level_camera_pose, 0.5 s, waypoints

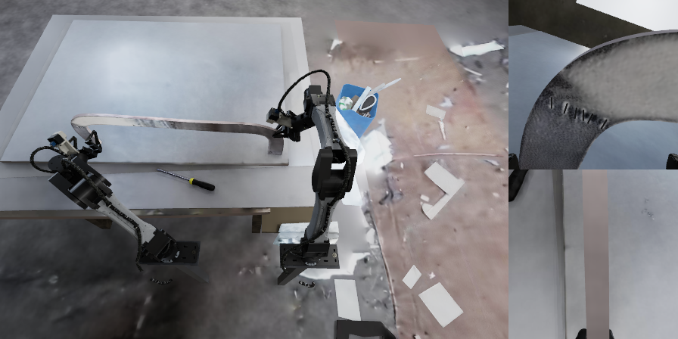R 99 810 582, -69 71 9, 6 -6 100, 11. L -632 855 590, -9 -1 100, 94 -32 8, 93. Camera 989, 2 88 47, 100 -2 0
R525703396431571509506494600011 L342714398491499600594468508093

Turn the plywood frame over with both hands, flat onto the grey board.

R524704395430571509507494600000 L351693387455520587584478549093
